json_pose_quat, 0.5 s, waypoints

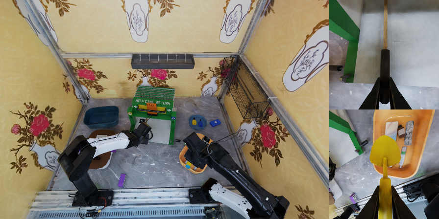R 149 -215 165, 31 8 -95, -53 -81 -24, 23. L 336 65 62, 57 -5 -82, -14 -99 -4, 18. Camera -130 -64 895, 64 -2 -77, -2 -100 1
{"right": {"position": [0.149, -0.215, 0.165], "rotation": [0.087, -0.942, 0.295, -0.137], "gripper": 0.023}, "left": {"position": [0.336, 0.065, 0.062], "rotation": [0.003, 0.951, -0.072, 0.301], "gripper": 0.018}}

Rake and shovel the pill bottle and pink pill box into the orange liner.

{"right": {"position": [0.153, -0.201, 0.173], "rotation": [0.092, -0.948, 0.266, -0.151], "gripper": 0.000}, "left": {"position": [0.277, 0.077, 0.059], "rotation": [0.018, 0.950, -0.082, 0.302], "gripper": 0.000}}
